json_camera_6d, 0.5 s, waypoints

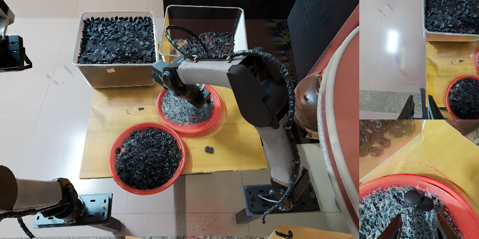R 82 -83 819, 47 5 88, 70 59 -40, 44. L -364 -129 535, -2 3 100, 100 -8 2, 20. Camera 714, 0 -50 -87
{"right": {"position": [0.082, -0.083, 0.819], "rotation": [0.542, -0.806, -0.239, 0.699, 0.590, -0.405], "gripper": 0.044}, "left": {"position": [-0.364, -0.129, 0.535], "rotation": [-0.078, -0.997, 0.025, 0.997, -0.077, 0.024], "gripper": 0.020}}

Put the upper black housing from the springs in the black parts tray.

{"right": {"position": [0.093, -0.093, 0.823], "rotation": [0.561, -0.753, -0.345, 0.653, 0.658, -0.375], "gripper": 0.044}, "left": {"position": [-0.364, -0.129, 0.535], "rotation": [-0.076, -0.997, 0.023, 0.997, -0.076, 0.023], "gripper": 0.020}}
